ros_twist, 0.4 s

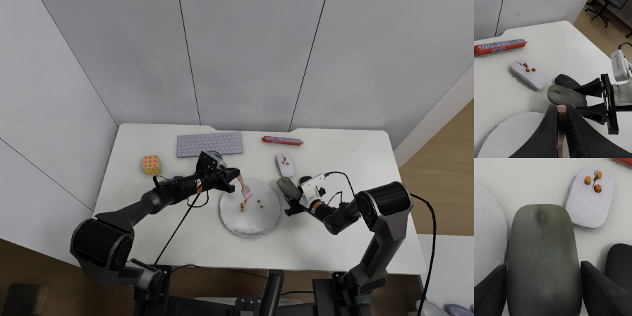R 307 -159 61, 66 42 -62, 53 -84 -1, 56. L 305 56 228, 48 -79 -38, -66 -61 44, 5. Camera -109 46 1029, 50 1 -86, 2 -100 0

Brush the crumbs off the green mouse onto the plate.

right_twist: {linear: {x: 0.065, y: -0.096, z: -0.001}, angular: {x: 0.01, y: 0.01, z: -0.31}}
right_gripper: {position: 0.015}
left_twist: {linear: {x: -0.009, y: -0.009, z: -0.001}, angular: {x: 0.00, y: 0.01, z: 0.09}}
left_gripper: {position: 0.000}
